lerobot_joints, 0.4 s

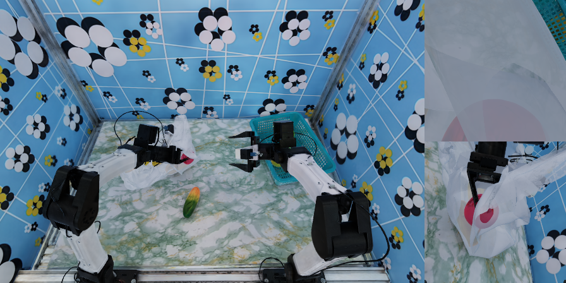R joints 6 90 64 -15 -63 -82, 365 -115 237, 25 92 -30, 75 1 66, 90. L joints -16 106 71 -12 39 -14, 416 69 137, 32 -75 -58, -44 -66 61, 58. Camera -117 -46 879, 63 1 -77, 0 -100 -1
{"right_j1.pos": 6.5, "right_j2.pos": 90.0, "right_j3.pos": 63.9, "right_j4.pos": -15.0, "right_j5.pos": -62.8, "right_j6.pos": -82.3, "right_grip.pos": 96, "left_j1.pos": -16.2, "left_j2.pos": 105.7, "left_j3.pos": 70.7, "left_j4.pos": -12.1, "left_j5.pos": 38.8, "left_j6.pos": -14.0, "left_grip.pos": 62}

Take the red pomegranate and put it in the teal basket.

{"right_j1.pos": 6.6, "right_j2.pos": 90.0, "right_j3.pos": 64.4, "right_j4.pos": -14.8, "right_j5.pos": -62.5, "right_j6.pos": -82.2, "right_grip.pos": 96, "left_j1.pos": -16.5, "left_j2.pos": 102.1, "left_j3.pos": 66.0, "left_j4.pos": 6.7, "left_j5.pos": 53.9, "left_j6.pos": -20.4, "left_grip.pos": 19}
